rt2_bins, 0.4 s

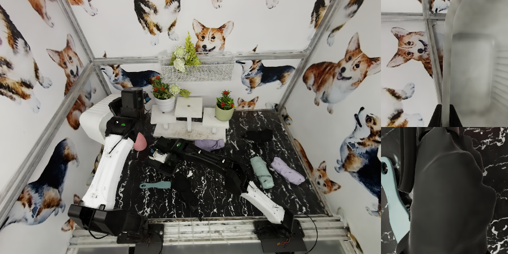R 288 205 72, 12 37 -92, 93 -36 -3, 48. L 374 367 435, 68 69 -26, -19 -18 -96, 6. Camera -125 72 885, 64 0 -76, -3 -100 -2

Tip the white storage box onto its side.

0 128 128 128 128 129 129 136 128 128 128 128 128 129 255
